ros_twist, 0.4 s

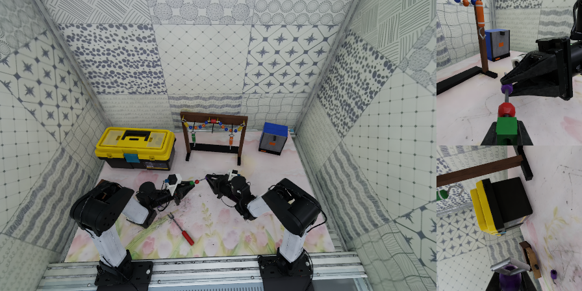R 340 -16 119, 65 73 -20, -29 1 -96, 16. L 304 65 127, 45 -89 -6, -89 -45 1, 16. Camera -97 -28 876, 64 -4 -77, -4 -100 2

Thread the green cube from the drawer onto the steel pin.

right_twist: {linear: {x: 0.000, y: 0.000, z: -0.001}, angular: {x: 0.00, y: 0.00, z: 0.00}}
right_gripper: {position: 0.001}
left_twist: {linear: {x: 0.015, y: -0.026, z: -0.004}, angular: {x: 0.00, y: -0.01, z: -0.05}}
left_gripper: {position: 0.002}
